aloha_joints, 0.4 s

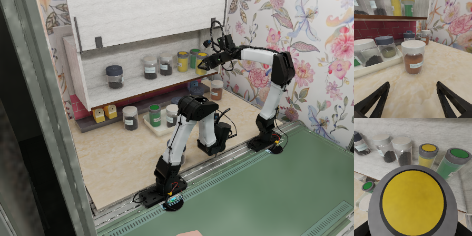R joints 7 82 76 -26 -11 -7, 429 -222 296, 81 29 -50, 34 -94 0, 68. L joints -86 116 35 63 -54 -14, 165 -83 74, 85 -50 -17, -51 -86 0, 91. Camera -668 694 866, 69 -47 -54, -56 -83 0
[-1.494, 2.022, 0.618, 1.097, -0.946, -0.253, 0.99, 0.118, 1.426, 1.335, -0.449, -0.192, -0.114, 0.74]

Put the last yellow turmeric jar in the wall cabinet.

[-1.339, 2.175, 0.795, 1.122, -0.790, -0.184, 1.00, 0.114, 1.626, 1.471, -0.378, -0.193, -0.121, 0.52]
